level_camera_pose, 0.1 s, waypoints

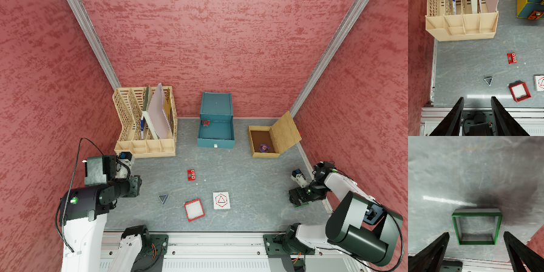R 478 769 227, 0 100 -1, 98 0 19, 91. L -262 565 224, 0 86 51, 100 0 1, 48. Camera 799, 1 78 63, 100 -1 0
R620692307500600499598500519091 L434641306500586551600500501048

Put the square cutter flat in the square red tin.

R620694308501600499598499520092 L434641306501586550600500499048
